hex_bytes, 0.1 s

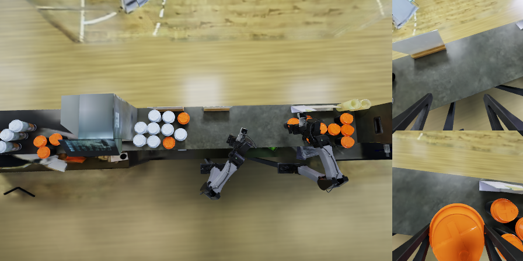R 690 1191 140, -8 87 50, 99 -1 16, 87. L 285 1163 49, 19 80 57, 95 0 -32, 91. Camera 1398, 0 100 8, 100 0 0

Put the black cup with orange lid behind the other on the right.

8569507EC79B80D8BF121800800800800800800000
